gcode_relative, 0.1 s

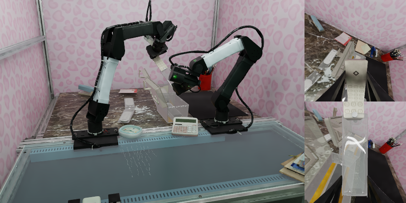R 177 -137 157, 91 2 -42, 19 -91 37, 54. L 334 -41 303, 82 -1 -58, 24 -90 36, 43. Camera -1050 275 520, 92 -20 -32, -21 -98 0

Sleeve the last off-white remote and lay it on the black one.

T1 G91 G1 X0.0 Y0.0 Z0.0 A0.0 B0.0 C0.0 S13.3
T2 G91 G1 X0.0 Y-0.3 Z0.5 A-0.1 B0.0 C-0.1 S0.0
